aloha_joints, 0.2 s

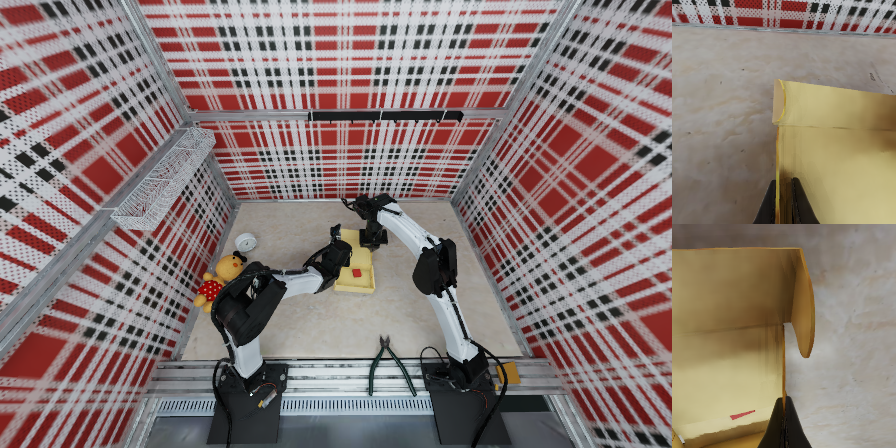R joints 29 140 135 -88 2 33, 403 -86 87, -2 -5 -100, -7 -100 5, 2. L joints -41 107 56 15 -26 -25, 408 45 85, 83 -15 -53, -11 -99 11, 11. Camera -54 54 799, 64 0 -77, 0 -100 -1
[-0.723, 1.863, 0.977, 0.255, -0.450, -0.438, 0.12, 0.513, 2.447, 2.353, -1.529, 0.035, 0.575, 0.02]

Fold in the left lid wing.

[-0.747, 1.891, 1.018, 0.160, -0.568, -0.396, 0.11, 0.520, 2.449, 2.350, -1.524, 0.023, 0.573, 0.00]
